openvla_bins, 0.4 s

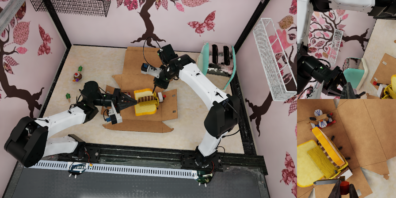R 38 -84 879, -39 22 90, 33 -87 36, 13. L -62 14 772, 100 8 -1, -4 64 77, 0. Camera 915, 2 -50 -87

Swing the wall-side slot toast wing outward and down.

158 128 147 123 149 184 20 146 135 139 75 107 126 0
